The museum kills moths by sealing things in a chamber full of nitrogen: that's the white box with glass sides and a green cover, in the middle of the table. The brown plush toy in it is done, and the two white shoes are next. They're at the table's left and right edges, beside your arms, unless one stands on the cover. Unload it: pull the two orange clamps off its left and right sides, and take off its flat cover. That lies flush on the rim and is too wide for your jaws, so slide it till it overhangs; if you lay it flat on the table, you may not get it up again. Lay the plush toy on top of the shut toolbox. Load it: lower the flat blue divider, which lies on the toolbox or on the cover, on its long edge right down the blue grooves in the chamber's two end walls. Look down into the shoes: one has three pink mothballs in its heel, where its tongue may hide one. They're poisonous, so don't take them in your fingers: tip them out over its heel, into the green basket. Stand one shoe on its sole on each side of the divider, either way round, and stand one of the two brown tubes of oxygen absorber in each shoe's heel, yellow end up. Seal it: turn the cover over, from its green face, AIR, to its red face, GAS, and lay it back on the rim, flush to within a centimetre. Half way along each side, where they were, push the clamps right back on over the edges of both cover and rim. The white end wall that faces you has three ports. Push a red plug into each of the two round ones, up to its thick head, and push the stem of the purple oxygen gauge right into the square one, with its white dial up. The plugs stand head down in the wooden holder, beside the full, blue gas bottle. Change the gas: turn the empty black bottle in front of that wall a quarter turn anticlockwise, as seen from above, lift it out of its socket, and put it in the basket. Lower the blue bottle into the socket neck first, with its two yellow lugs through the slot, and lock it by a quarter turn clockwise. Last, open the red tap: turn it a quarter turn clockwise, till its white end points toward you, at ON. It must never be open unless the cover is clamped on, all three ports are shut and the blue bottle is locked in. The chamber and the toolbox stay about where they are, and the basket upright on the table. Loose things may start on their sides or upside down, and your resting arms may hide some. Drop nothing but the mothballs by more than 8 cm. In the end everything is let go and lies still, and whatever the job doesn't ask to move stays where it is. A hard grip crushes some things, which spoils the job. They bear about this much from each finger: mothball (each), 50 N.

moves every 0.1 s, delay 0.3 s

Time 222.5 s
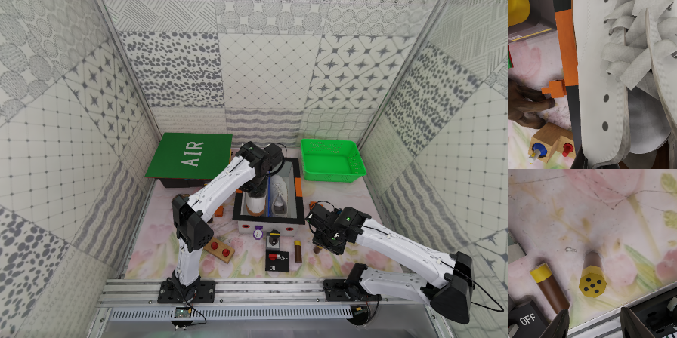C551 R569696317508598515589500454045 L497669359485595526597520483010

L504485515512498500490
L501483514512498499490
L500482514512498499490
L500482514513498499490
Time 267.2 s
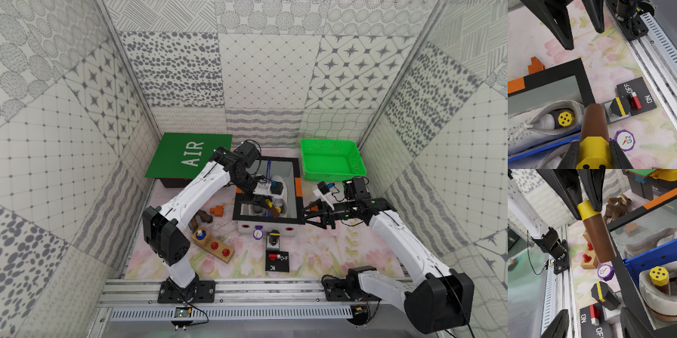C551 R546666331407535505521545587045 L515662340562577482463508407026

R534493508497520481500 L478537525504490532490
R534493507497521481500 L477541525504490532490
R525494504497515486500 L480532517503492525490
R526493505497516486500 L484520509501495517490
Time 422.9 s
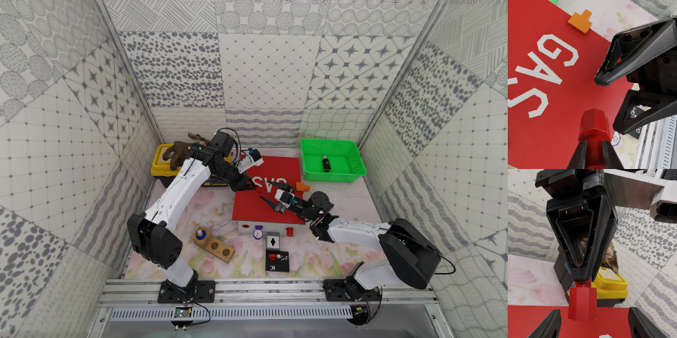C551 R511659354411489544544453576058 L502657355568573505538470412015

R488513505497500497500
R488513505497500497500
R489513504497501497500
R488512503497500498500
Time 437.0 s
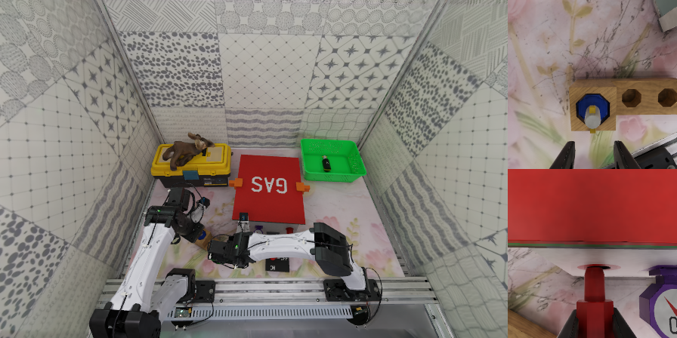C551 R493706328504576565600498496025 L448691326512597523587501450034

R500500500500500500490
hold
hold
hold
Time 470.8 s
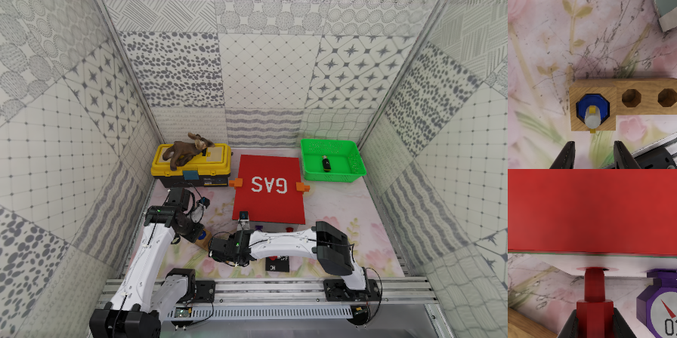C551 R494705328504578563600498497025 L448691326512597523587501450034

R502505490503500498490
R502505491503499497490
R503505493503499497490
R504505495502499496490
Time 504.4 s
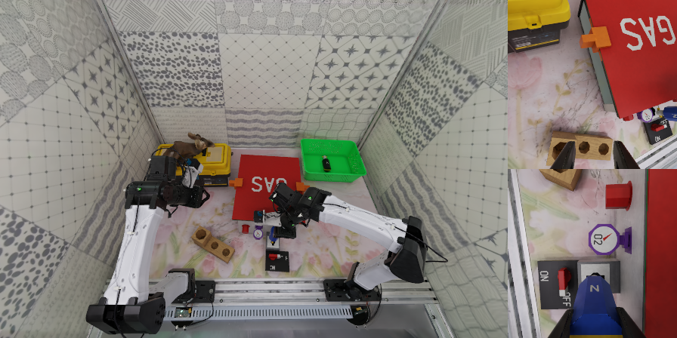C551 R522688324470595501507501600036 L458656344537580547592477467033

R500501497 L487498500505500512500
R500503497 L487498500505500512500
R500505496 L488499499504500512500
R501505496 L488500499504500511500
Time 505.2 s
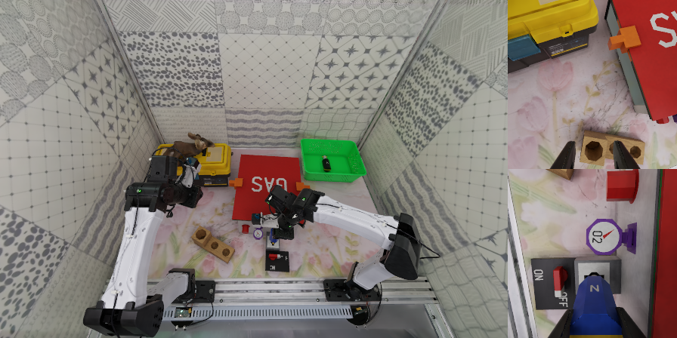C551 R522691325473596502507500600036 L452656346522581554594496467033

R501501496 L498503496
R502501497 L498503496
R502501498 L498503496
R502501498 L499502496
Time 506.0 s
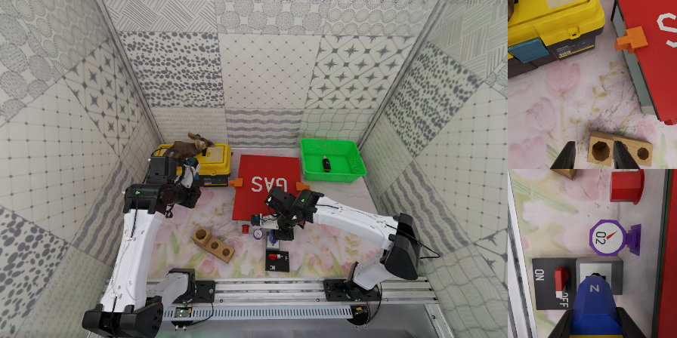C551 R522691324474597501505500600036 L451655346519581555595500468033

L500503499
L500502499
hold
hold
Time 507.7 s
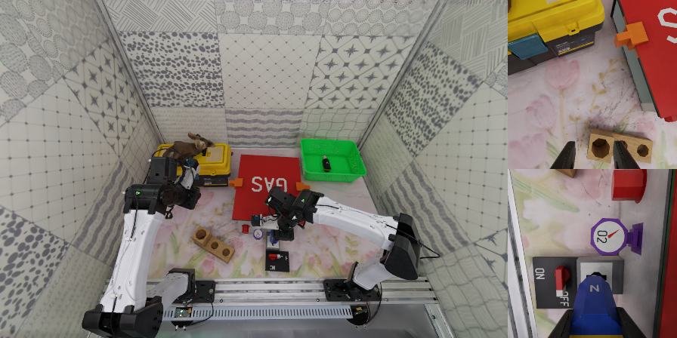C551 R522691324474597501505500600036 L450656345519582554595500468033

hold
hold
hold
hold
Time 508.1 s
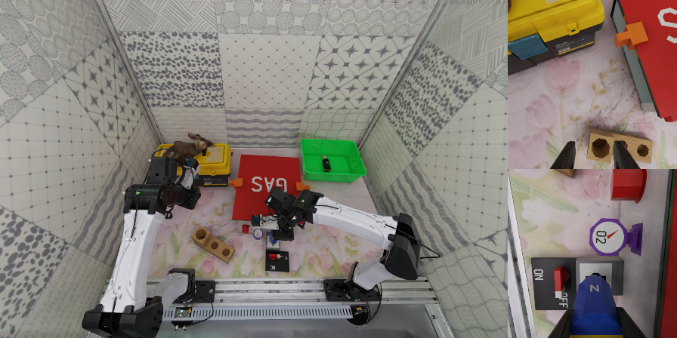C551 R522692324474596501505500600036 L450656345519582554595500468033

hold
R500501501499500501490
R500502501498500501490
R500503501
R499503500
R499505498
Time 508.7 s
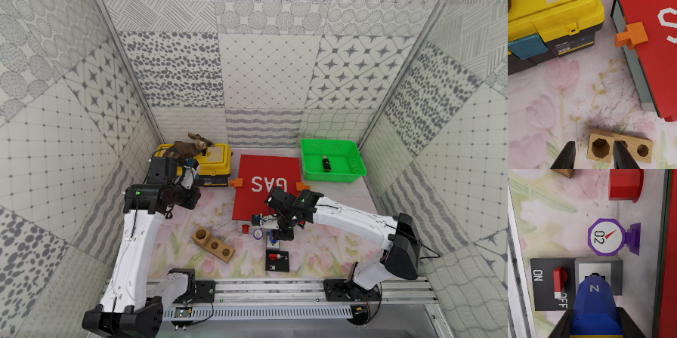C551 R522692325473596501507500600036 L450656345519582554595500468033

R499505498
R499505498
R498504499
R498504499
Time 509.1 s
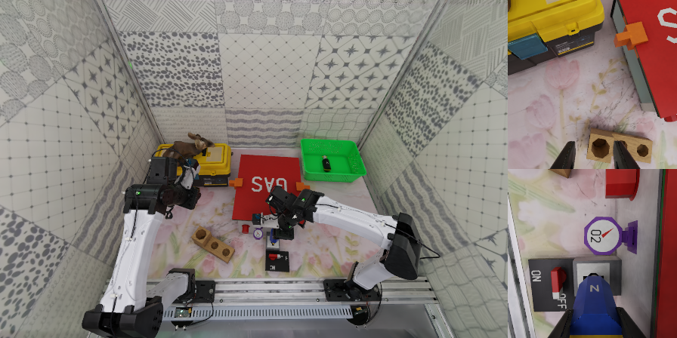C551 R523693325473596501507501600036 L451656345519582554595500467033

R498505499
R498506499
R498507499
R499508499
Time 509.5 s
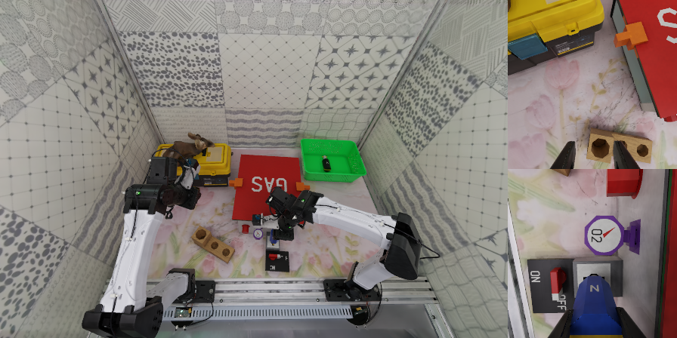C551 R523694325473596501507501600036 L451656345519582554595500467033

R500509498
R500509498499499499490
R501509498
R502507497
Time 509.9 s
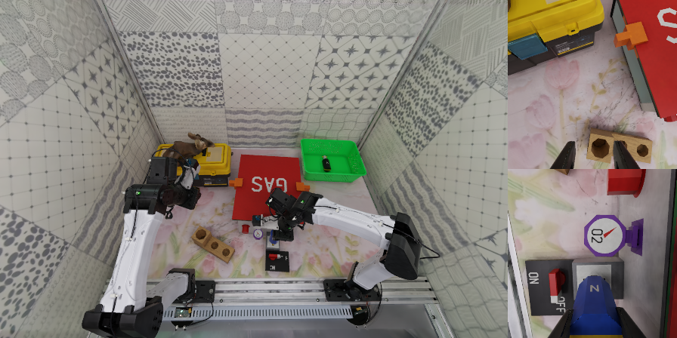C551 R523695325473596501507501600036 L451656345519582554595500467033

R503508497498499498490
R504507497498499497490
R504506497498499497490
R504506496498499497490
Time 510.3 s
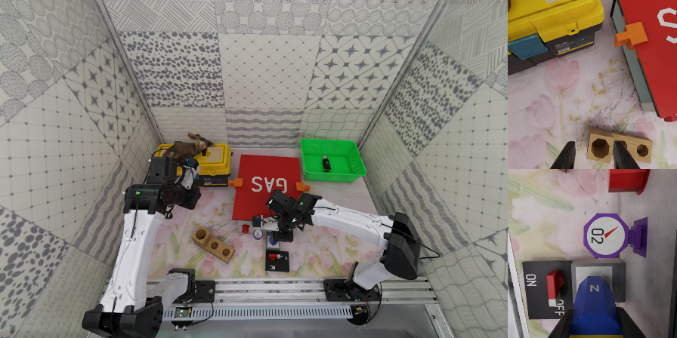C551 R523697325473596501507501600036 L451656345519582554595500467033

R504505496498499497490
R504505496498499497490
R504505496498499497490
R504505496498499497490
R504505497498499497490
R503505497498499497490
R503505497498499497490
R502503500498508498490
R501502502499516498490
R502502502499524498490
R503502502499529498490
R504502501500530499490
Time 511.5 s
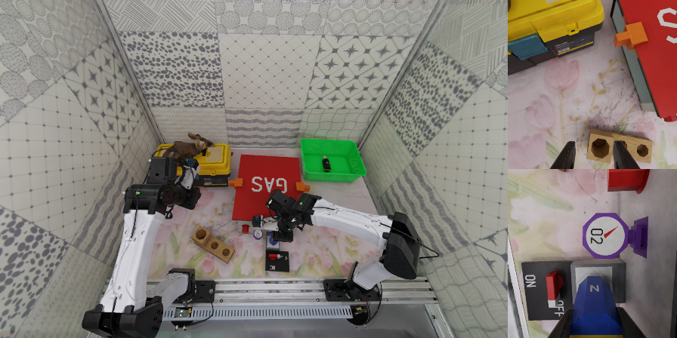C551 R523698325473596501510502600036 L451656345519582554595500467033

R504503501501531499490
R505503500501532499490
R505503500501533498490
R505503500501533498490
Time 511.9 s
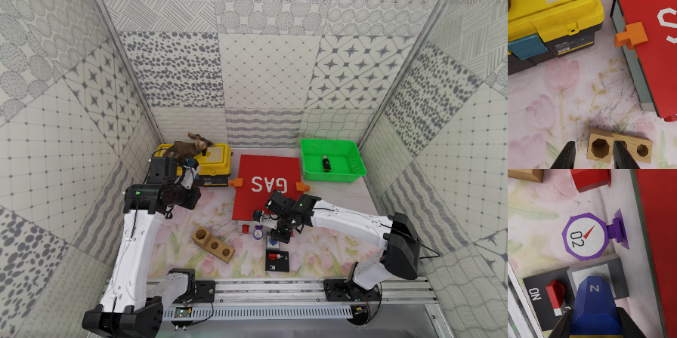C551 R523698326474596506537504593036 L451656345519582554595500467033

R506503500501533498490
R506503500501533499490
R506503499501533499490
R506503499501533498490
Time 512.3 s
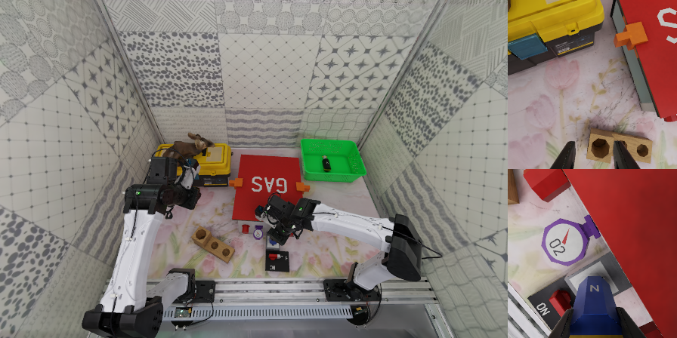C551 R523698326478597514563503578036 L451656345519582554595500467033

R507503499500533498490
R506503499500533498490
R506503499500533498490
R506503498500533497490
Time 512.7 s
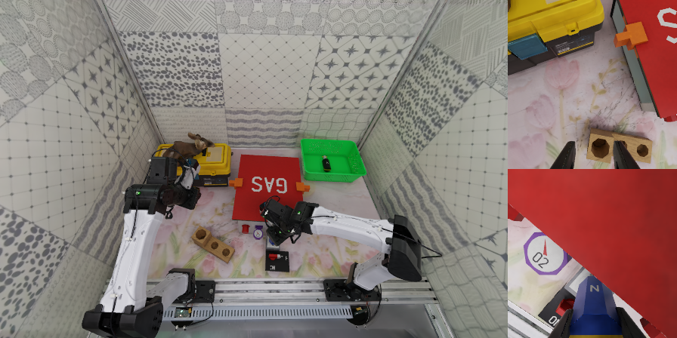C551 R523698326482596520581503559036 L451656345519582554595500467033

R506503498500533497490
R507503498500532497490
R507503497500532498490
R506503497500530498490
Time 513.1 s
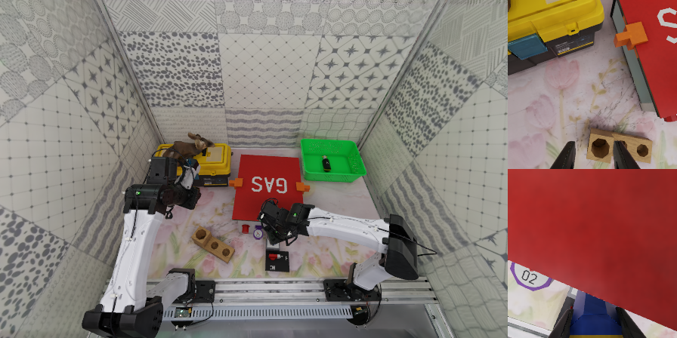C551 R523698326490597524596503528036 L451656345519582554595500467033

R504503497500528498490
R502502497500518497490
R501503497500509498490
R499498500502503499490
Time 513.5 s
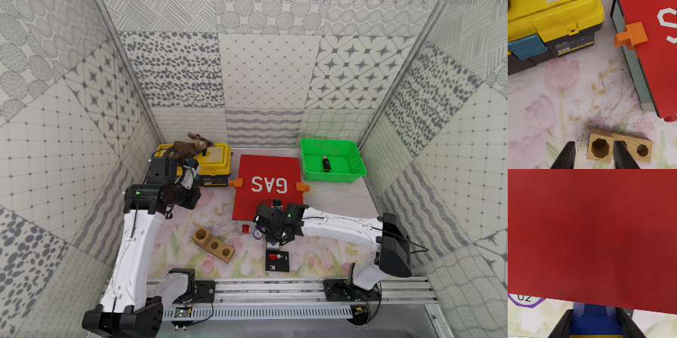C551 R523698326497597525600503500036 L451656345519582554595500467033

R497494502503501501490
R496493503504501501490
R496492503504501502490
R496492503504501502490
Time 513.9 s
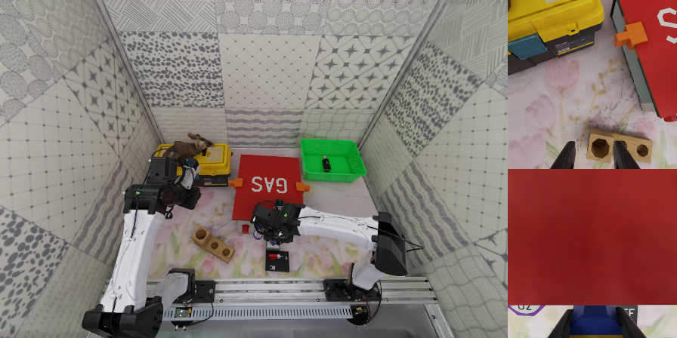C551 R523698326499597526600503493036 L451656345519582554595500467033

R496492503504501502490
R496492503504501502490
R496492503504501502490
R496492503504500502490
R496492504504500502490
R496493504503500502490
R497493504503500502490
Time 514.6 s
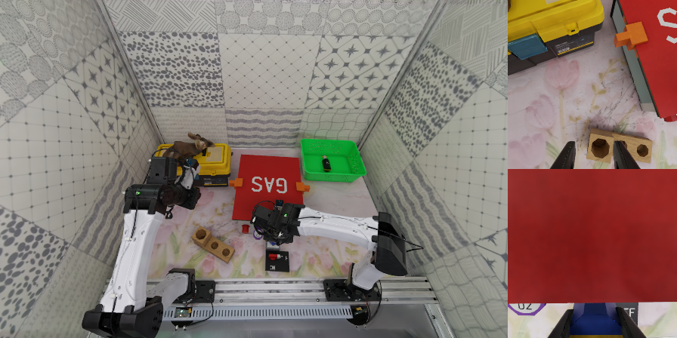C551 R523697326499597526600503492036 L451656345519582554595500467033

R497493504503500502490
R497493504503500502514
R497493504502500502511
R497493504502500502510
hold
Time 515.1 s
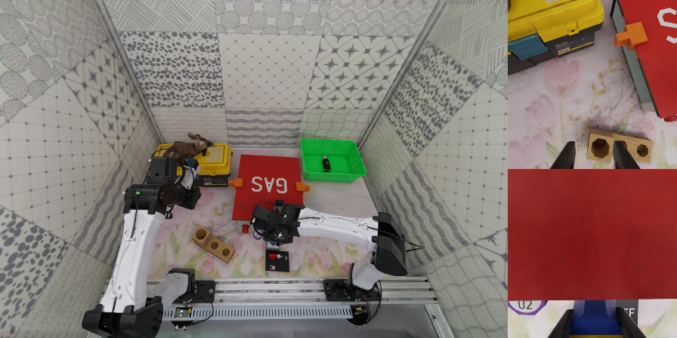C551 R523697326500596527600503492036 L451656345519582554595500467033

R504504497
R504505497
R504505497
R504505497
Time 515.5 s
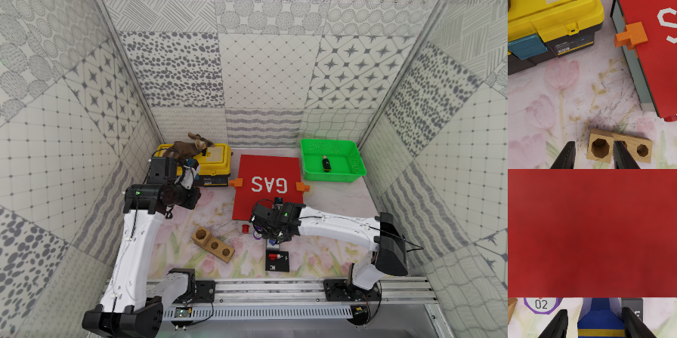C551 R521694328497595530600506492046 L451656345519582554595500467033

R504506496497500498500
R503507496497500498500
R503507495497500498500
R504509495496500497500
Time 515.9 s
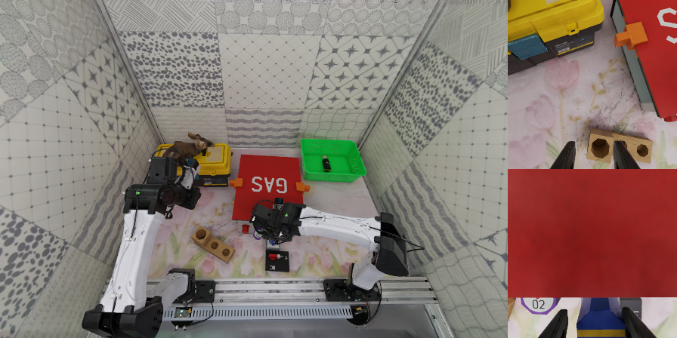C551 R522695327498595530600505492046 L451656345519582554595500467033

R504503493496500497500
R503498492496500497500
R503484489496500498500
R500471487497500499500
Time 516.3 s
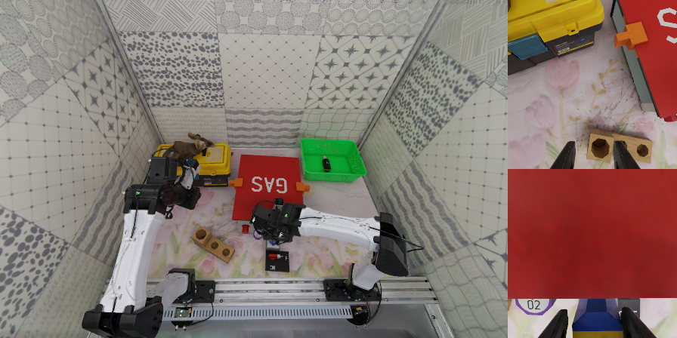C551 R523696327498596529600504492046 L451656345519582554595500467033

R501469482497493502500
R506475477495486503500
R511489475494480504500
R512502476494475503500
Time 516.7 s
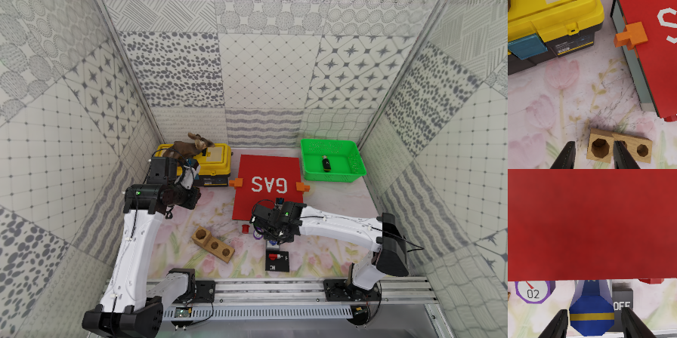C551 R523690325498596528600504493046 L451656345519582554595500467033

R508512479495472504500
R501514483496470506500
R495512487498470509500
R493510490500469510500
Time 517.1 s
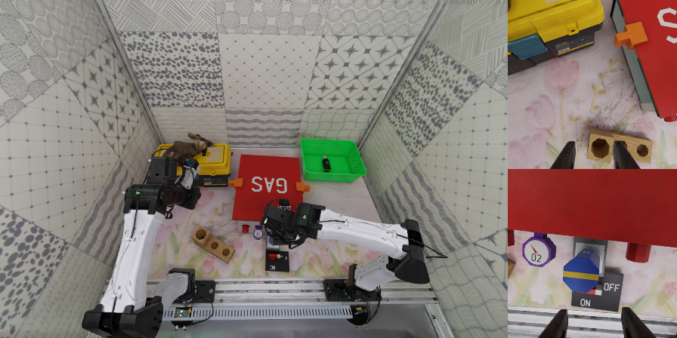C551 R529687318490597523599507512046 L451656345519582554595500467033

R492509492502470511500
R492509493503470511500
R490509494504470512500
R490509495505470513500
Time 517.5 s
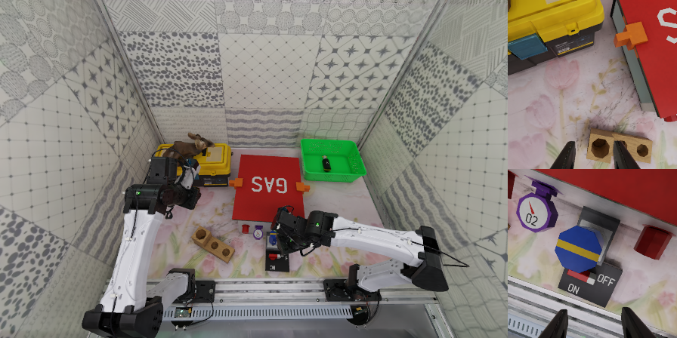C551 R531692313478596517591514538046 L451656345519582554595500467033

R489509495506470513500
R488508495508470513500
R487507496509470514500
R487506496510470514500
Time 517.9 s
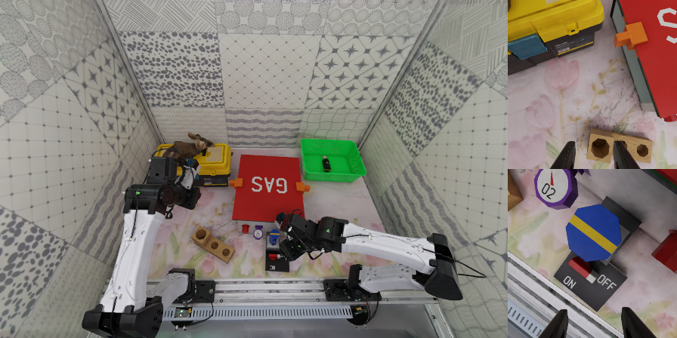C551 R532696311466593513577519561046 L451656345519582554595500467033

R487506497511471514500
R486505497512471515500
R486505498513472515500
R486505498514472515500
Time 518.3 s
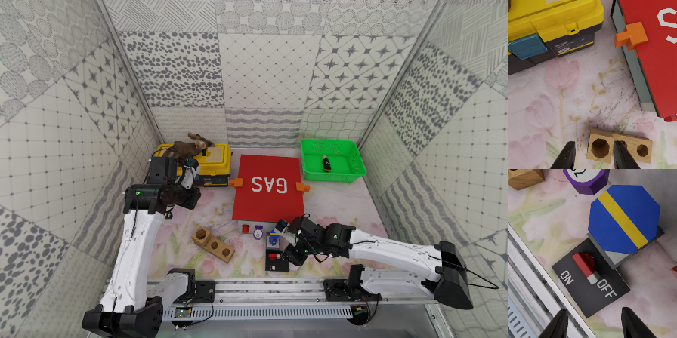C551 R533701310455588511557520580046 L451656345519582554595500467033

R485503499515473515500
R485502499514475515500
R485499500512479513500
R485498500512481513500
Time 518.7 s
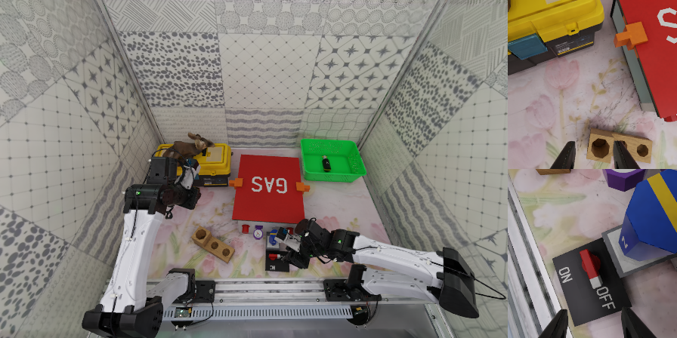C551 R533705309444583508535514593046 L451656345519582554595500467033

R485498501511482512500
R487500501511483512500
R487498501509485511500
R488496500506489509500
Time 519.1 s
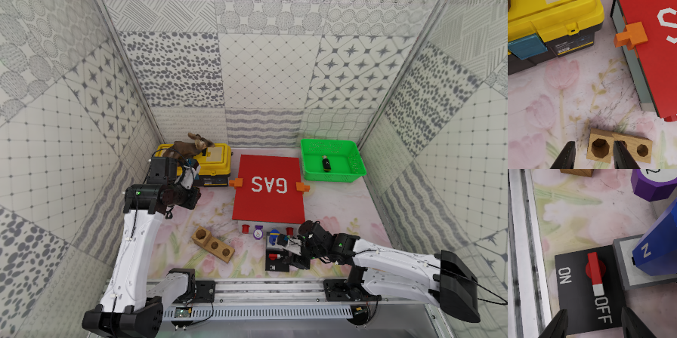C551 R532708309437577507518506598046 L451656345519582554595500467033

R489494499504492507500
R491495499502494505500
R493497498500495504500
R494498498499496503500
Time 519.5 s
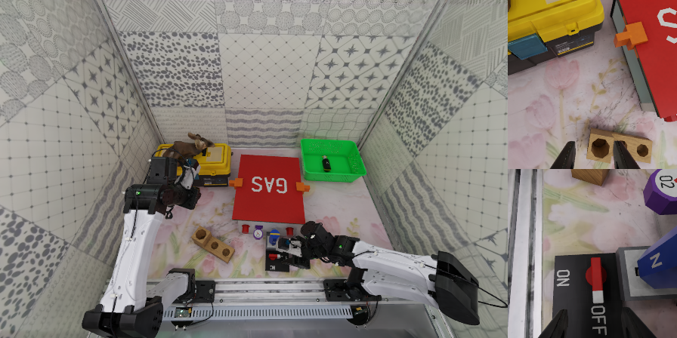C551 R531708309432573507509499600046 L451656345519582554595500467033

R495499498499497503500
R497499499
R498499500
hold
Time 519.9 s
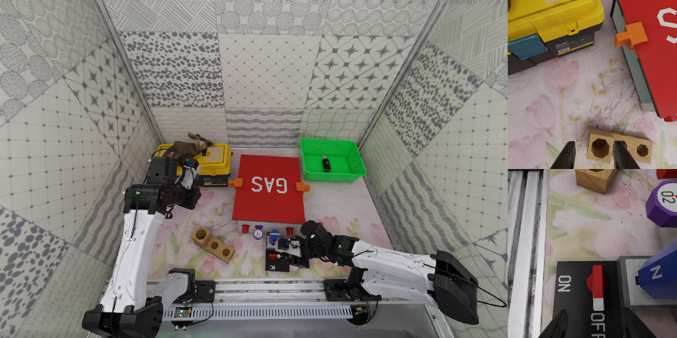C551 R529708309430571505505499600046 L451656345519582554595500467033

hold
hold
hold
R497502504500501500484
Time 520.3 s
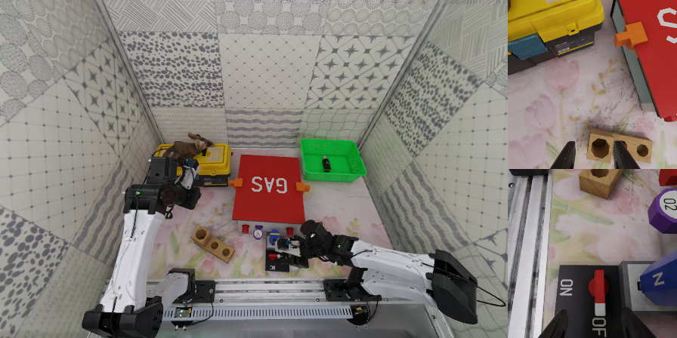C551 R529708309429570503504499600046 L451656345519582554595500467033

R493503507501502501484
R491505508501502501491
R490504507502503502500
R489505506502502502500
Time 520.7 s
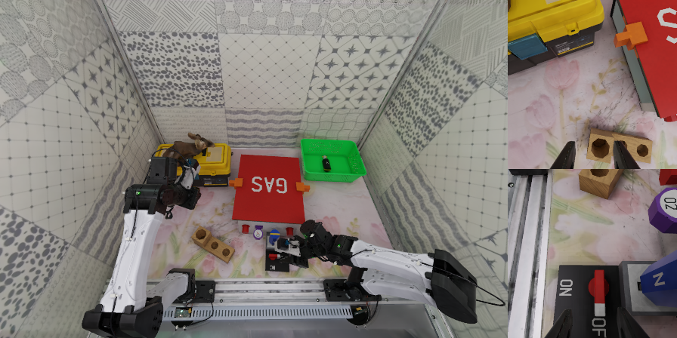C551 R529708309429570503504500600035 L451656345519582554595500467033

R490506505501503501500
R489507503
R490506502
R492504502
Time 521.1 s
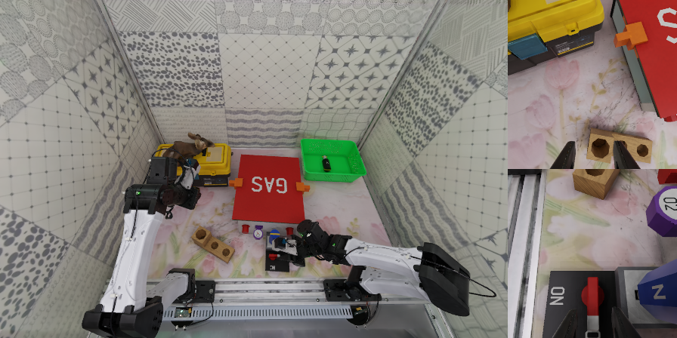C551 R526711311428570504505499600031 L451656345519582554595500467033

R494504502
R495506500500501499500
R496508498
R497508498
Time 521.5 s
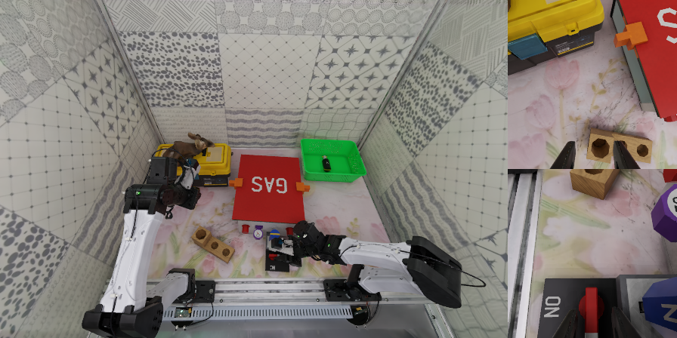C551 R524713312428569505506499600031 L451656345519582554595500467033

R497503499
R498501500
hold
hold
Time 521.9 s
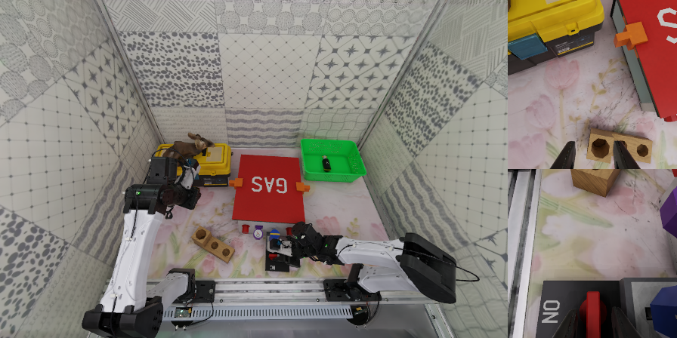C551 R523715311429570503505500600031 L451656345519582554595500467033

hold
hold
R500501500500501499469
R500501500500501499470
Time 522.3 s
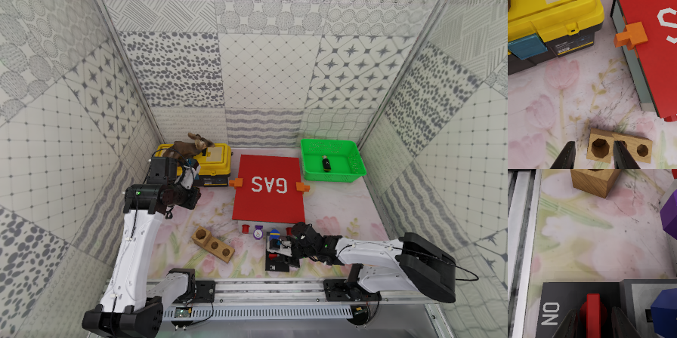C551 R522715311428570504505499600031 L451656345519582554595500467033

R500501500500500499488
R500501500500500499491
R500501500500500499491
R500501500500500499491
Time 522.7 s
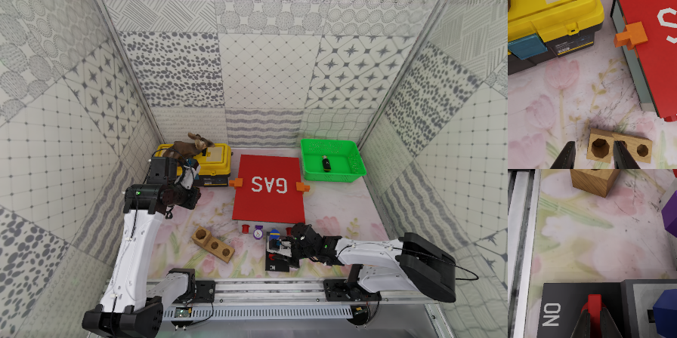C551 R522715311429570504506500600010 L451656345519582554595500467033

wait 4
R501500506500509499491
R502499512499518500491
R503499512499525500491
R504499511499530501491
R505500511499534501491
R506500511499536501491
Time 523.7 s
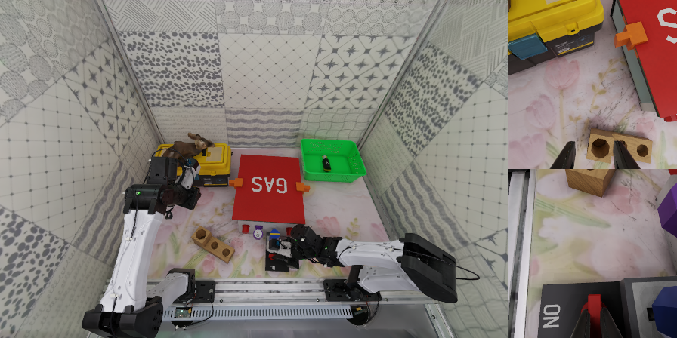C551 R522715311430570510513500599010 L451656345519582554595500467033

R507501510499536501491
R508501509499536501491
R509502508499536501491
R510502508498536500491
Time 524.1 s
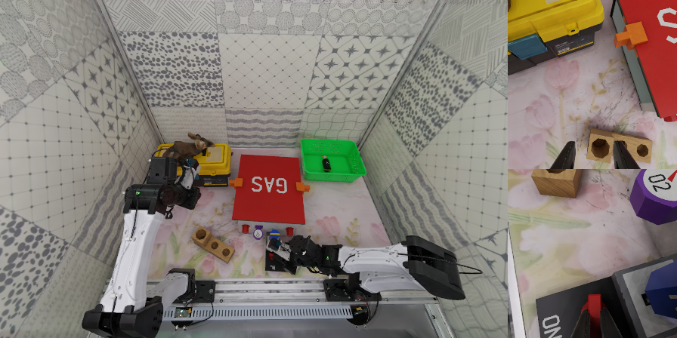C551 R522715311434570526537500593010 L451656345519582554595500467033

R511502507498536499491
R512503506498537499491
R513503506498537499491
R514503505498536499491
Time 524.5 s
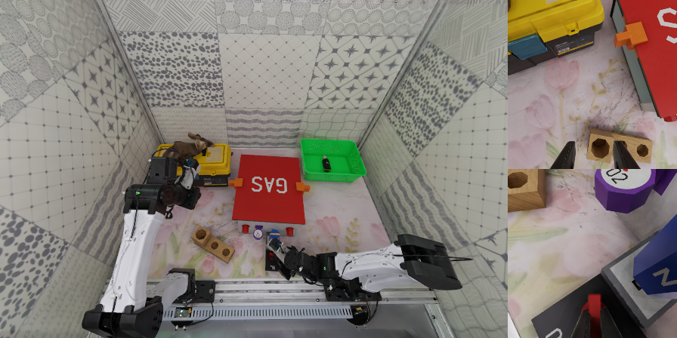C551 R522715311445569547565500576010 L451656345519582554595500467033

R515503504498535499491
R516503504498535498491
R516503503498535498491
R516502503498535498491
